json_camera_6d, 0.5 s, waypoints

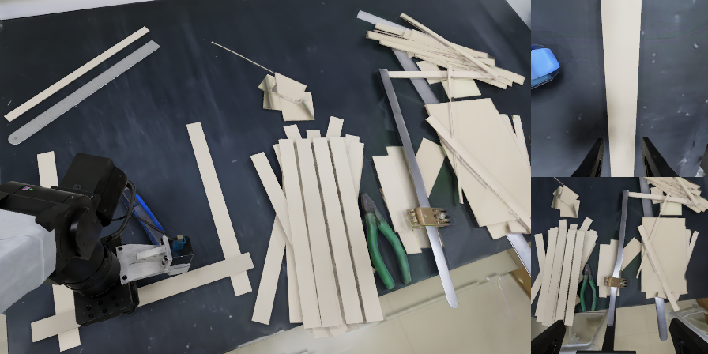R 333 -46 395, -20 -2 98, 97 -15 20, 95. L -201 171 536, 4 55 83, 34 78 -53, 36. Camera 599, 11 -44 -89
{"right": {"position": [0.333, -0.046, 0.395], "rotation": [-0.143, -0.988, -0.053, 0.969, -0.151, 0.195], "gripper": 0.095}, "left": {"position": [-0.201, 0.171, 0.536], "rotation": [0.939, -0.307, 0.156, 0.342, 0.775, -0.531], "gripper": 0.036}}

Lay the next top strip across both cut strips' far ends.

{"right": {"position": [0.333, -0.046, 0.395], "rotation": [-0.143, -0.988, -0.054, 0.969, -0.151, 0.196], "gripper": 0.095}, "left": {"position": [-0.106, 0.144, 0.505], "rotation": [0.746, -0.604, 0.282, 0.664, 0.643, -0.381], "gripper": 0.037}}
